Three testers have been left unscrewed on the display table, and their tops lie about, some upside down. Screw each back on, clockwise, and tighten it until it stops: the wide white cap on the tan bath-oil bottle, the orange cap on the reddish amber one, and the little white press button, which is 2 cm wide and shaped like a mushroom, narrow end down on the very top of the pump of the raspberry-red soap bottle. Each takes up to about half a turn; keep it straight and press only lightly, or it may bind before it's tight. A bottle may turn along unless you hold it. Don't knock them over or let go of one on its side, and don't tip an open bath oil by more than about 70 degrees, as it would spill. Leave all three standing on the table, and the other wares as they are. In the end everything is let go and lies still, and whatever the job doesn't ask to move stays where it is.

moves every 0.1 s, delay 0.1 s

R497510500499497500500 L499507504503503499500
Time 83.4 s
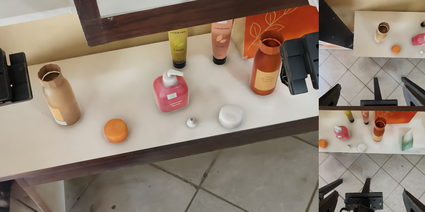C556 R546613341489587547598501520092 L432613337491589545598500520092

R494519501498493500500 L498514508505506499500
R491531501497489499500 L498521511509510498500
R488536500498486499500 L499521511513513498500
R487534499499485500500 L502518509513514497500
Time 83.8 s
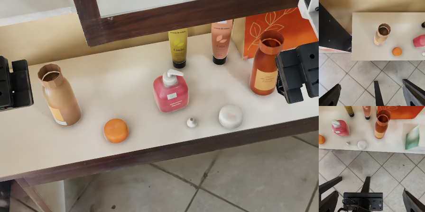C556 R546621342488590543597502524092 L430621341494587549599499516092

R487535499500485500500 L504519510513515497500
R486536499501485500500 L504520513514516497500
R487534498500485501500 L504519512514516497500
R487535501500486501500 L504519512514516497500
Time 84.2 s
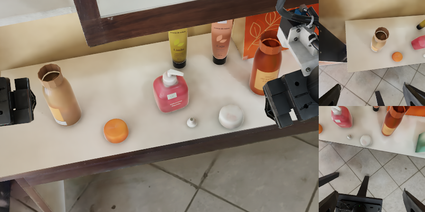C556 R543634342483590539593502536092 L428631345502581559600494504092

R487536504501486501500 L504518513515517497500
R487535503500486501500 L505517512514516497500
R487534505500487501500 L505519513514516497500
R487535509501487501500 L504523514515517496500
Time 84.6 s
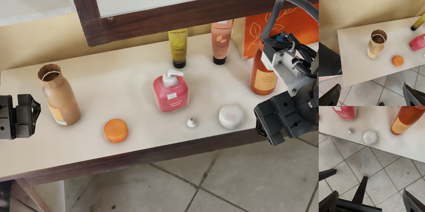C556 R541647344479591537589502546092 L427639349512572568599493490092

R488534509500488502500 L503523513513516496500
R487535510499488502500 L504523512513516496500
R486537513498488501500 L504521513515517496500
R486534512498488501500 L504520511514516496500
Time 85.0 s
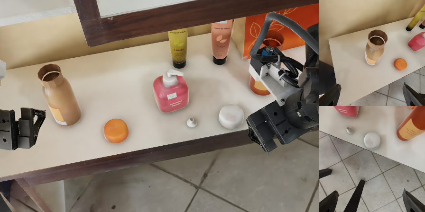C556 R538658348476590536584501554092 L426649354523563574597492476092

R484533514497488501500 L504522511514516496500
R482530518499488501500 L503521511516516496500
R482529518498488501500 L503520510515515496500
R481522518498489500500 L504519508514514496500
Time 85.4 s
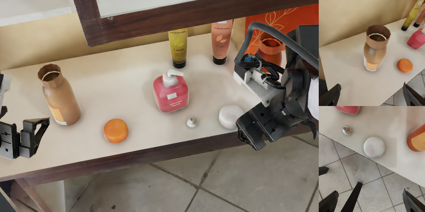C556 R535670356473591532578502562092 L425659358536553577592493462092

R481514520499489499500 L504514508514513497500
R482506523500490499500 L503512507513512497500
R485499526502492499500 L503510505512510497500
R489496524504494499500 L501504504510508498500
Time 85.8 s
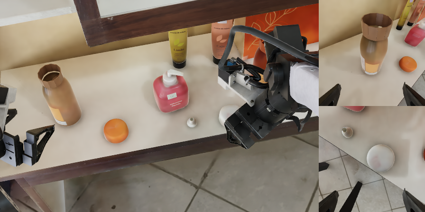C556 R530677360471593524572505569092 L425667361546545577587494451092

R490495520504495499500 L501501504509507499500
R491494518503495499500 L499499504509506499500
R492494518503496499500 L498498505509505500500
R492495517503496499500 L496497506509504500500
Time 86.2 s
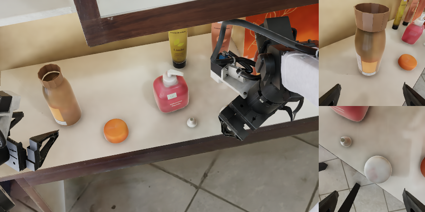C556 R528677364471593523570504571092 L427671361551540576584494446092

R492496516503496499500 L496496506509504500500
R492495516503496499500 L496497505508504499500
R493495516503496499500 L495496505507504500500
R494494513503497499500 L494493506507503501500
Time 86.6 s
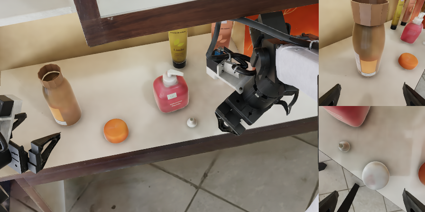C556 R526677367471593523569504572092 L427673361554537576582495444092

R495495510503497499500 L493490506507502501500
R496495509503497499500 L494489505506502501500
R496495508503497500500 L493489506506501501500
R496495508503498500500 L493489506506501501500
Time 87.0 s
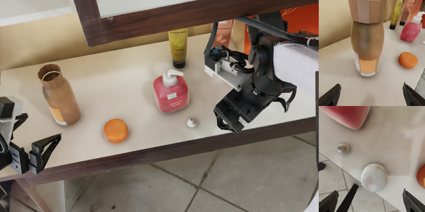C556 R526677368472593523568503573092 L427673361555536575582496442092

R496495508503498500500 L494490505505501500500
R497496507502498500500 L495492504504501500500
R498497505 L497495502
R499499502 L499497501
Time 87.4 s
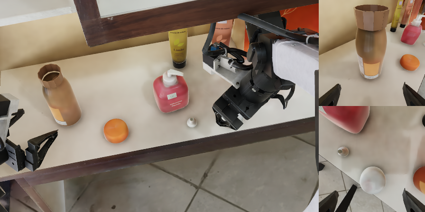C556 R525676370471593524567502574092 L426671363555533576581499442092

hold
hold
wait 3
R501505501 L503503505501500498500
R501509501 L507504511503500497500
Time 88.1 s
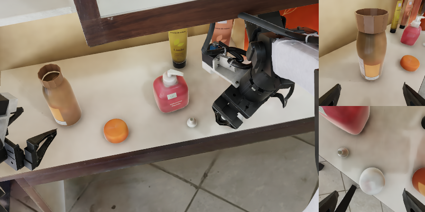C556 R525676370471593524567501574092 L425671363555532577581501441092

R500519500 L515510517505500492500
R500525497 L526517517503500486500
R501525491496501500500 L529521507495501480500
R501524487495501499500 L528522504491500477500
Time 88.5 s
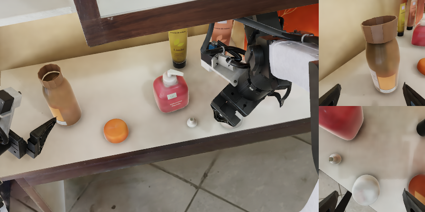C556 R525679374471592528567499575092 L425671371554521581580517442092

R500520489496501500500 L522515506495500483500
R501520490496501500500 L523517506494500483500
R502519489496501500500 L521518503492500483500
R502515489496501500500 L516514500492500486500
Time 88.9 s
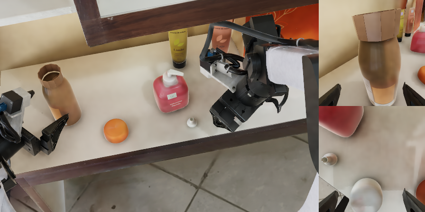C556 R524683374471592527566499575092 L430673375557513581581512442092

R502512489496501500500 L514512500492499488500
R501509490496501500500 L513510501495499491500
R502509489496501500500 L514511503496499492500
R502509489496501500500 L513513503496499491500
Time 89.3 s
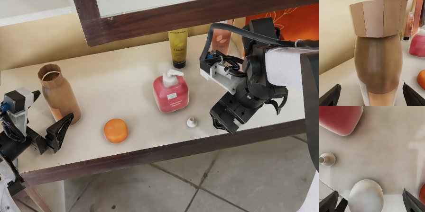C556 R524685374471592527566499575092 L432675376558509581581507441092

R502509489496501500500 L511512505496498491500
R501506492497501500500 L509511504495498492500
R501503495 L506507504494497493500
R500502498 L503503504496497496500
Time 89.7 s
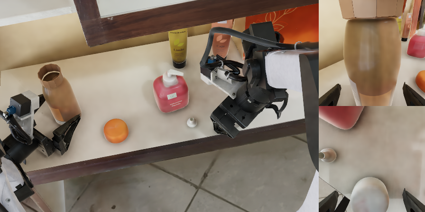C556 R525686371471592525566500575092 L434678376559507580580503440092

R500501498 L502501503497497497500
L503501503498498498500
L503501503498498498500
L503501502498498498500
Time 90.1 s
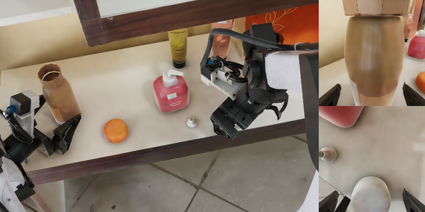C556 R525687371471593524567501575092 L435678377559507581581501441092

hold
hold
L501501499
L502501498
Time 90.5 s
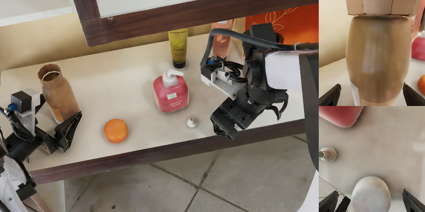C556 R525687371471593524567501574092 L435678378557507582582499442092

L502501498
L501501499
L501500499
hold
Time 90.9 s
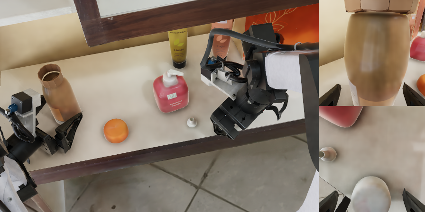C556 R525687371471593524567501574092 L435678377557508582582498443092

R500500500500500500460 L500500499500500500460
R500500500500500500460 L500500500500500500460
R500500500500500500460 L500500500500501500460
R500500500500500500460 L500499500501500501460
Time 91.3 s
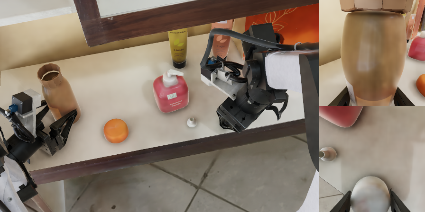C556 R525687371471593524567501574052 L435678377558508581582498442059

R500500500500500500460 L500499500501500501460
R500500500500500500460 L500500500500500500460
R500500500500500500460
L500494500
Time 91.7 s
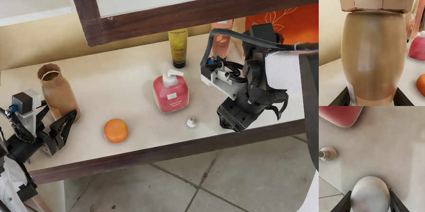C556 R525687371471593524567501574051 L435678377558508581582498442058

L500490500
L500487500
L500484500
L499482501
L499479502503500502490
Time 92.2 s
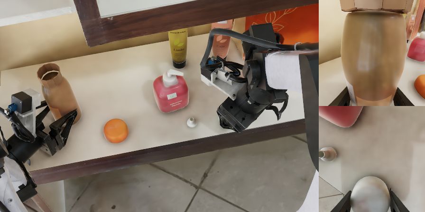C556 R525687371471593524567501574051 L435678377558509581582495443058

L499477502503500503490
L499479501503500502490
L499482502504500503490
L499486502503500502490
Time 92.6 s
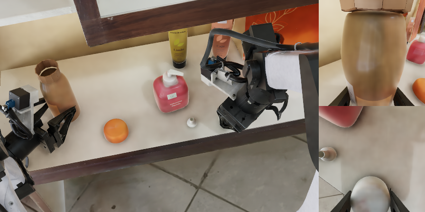C556 R525687371471593524567501574051 L435676377557509581582495443058

L499486501503500502490
L499486501503500502490
L499486502503500502490
L499488502503500502490
L499493501
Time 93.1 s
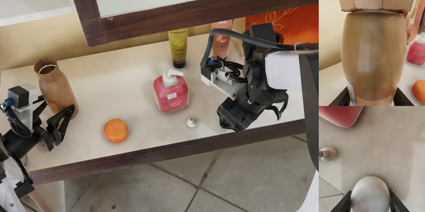C556 R525687371471593524567501574051 L435673377557508582582497443058

L499497501
hold
hold
R500494500 L504497495501502501490
R500488500 L508496490501503502490
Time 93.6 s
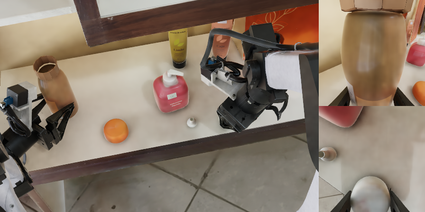C556 R525687371471593524567501574051 L435672377557508582582498443058

R499483494502494500490 L516494479502505503490
R498479489505488500490 L523493470503507503490
R492476486509481501490 L527494465504509504490
R487477480509475501490 L528494464504510504490
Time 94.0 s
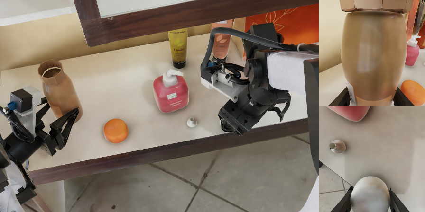C556 R525684367471593522563502577051 L440669371560507580580500440058

R480481478508472500490 L528496464505510505490
R476482480509470500490 L528498464505510505490
R474483480509470500490 L527502464505510505490
R474483479509471500490 L526503465505510505490
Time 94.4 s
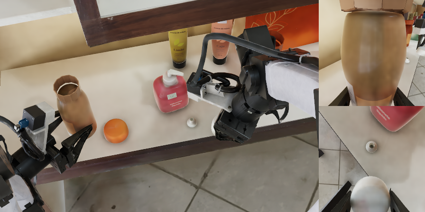C556 R519679360466592519541496591051 L449667360566507575575504433058

R476483478509471501490 L526505466505510504490
R479483477508471501490 L526505467506509505490
R482484476508471501490 L529507467506509504490
R483485476509471502490 L531507468506510505490
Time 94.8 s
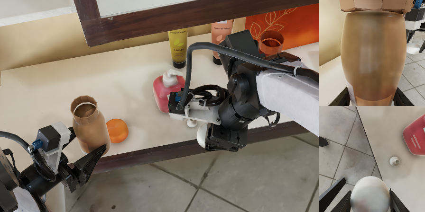C556 R511675352461591514514491599051 L457668350571507570569509428058

R484485475510471503490 L532512469505510504490
R484485474509471503490 L534513471506511506490
R483483473509471502490 L531521474506511506490
R482482474509471502490 L528527477506511506490
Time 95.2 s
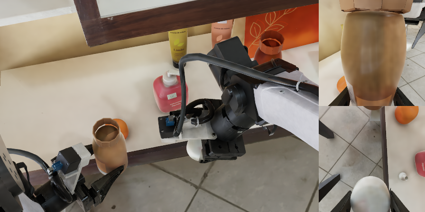C556 R506671344457590509486484598051 L466671341576509564563513423058

R481479475510471502490 L523533482506511506490
R481476477510472503490 L522540484503510505490
R485478488509480503490 L514527489505508505490
R485475493509481504490 L512524496506507506490
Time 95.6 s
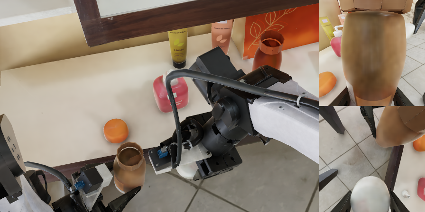C556 R501668334456590501459479589051 L473681336582512557555517418058

R484473494509481504490 L511522501507507507490
R484474495508482504490 L512524500503506504490
R484474498508482505490 L512518501502505504490
R485476499507483505490 L512512502500505503490
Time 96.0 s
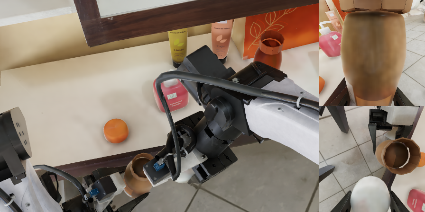C556 R497663331456590497444475579051 L476687336584515553548527416058

R485478500507484504490 L512509502499504502490
R482478503507485506490 L512508501499504501490
R481478505506488507490 L512508497498504500490
R479477505505489508490 L513509495497504499490
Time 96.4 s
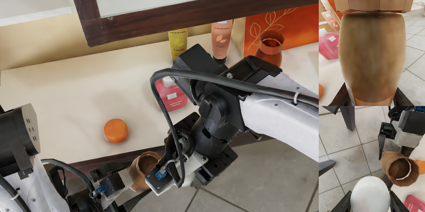C556 R498662328461592493434477572051 L478688339584517552545531417058

R476476505505488510490 L514506496498505500490
R474474504505487511490 L516506495497505499490
R474474503504487511490 L515505495499505500490
R474475503504489512490 L513505494499505500490
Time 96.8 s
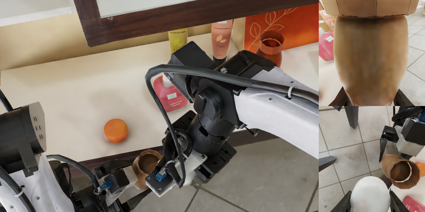C556 R497661329464593492429478567051 L480688340584518552545532416058

R474476503503491513490 L511507492498505499490
R475477502503492513490 L510507492498505499490
R475477502502493513490 L509507492498504499490
R476478502502494512490 L509507492499504499490
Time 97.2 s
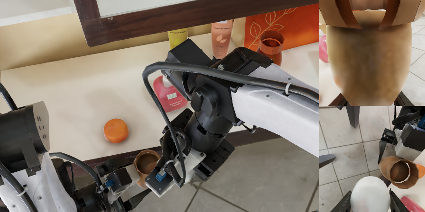C556 R497661329464593492427477564051 L481687341584519551544532416058

R476478502502494512490 L508507492499504499490
R477478502502494512490 L509508490497505499490
R477478502502494512490 L509508490498505499490
R477479502502494512490 L508505492500505500490
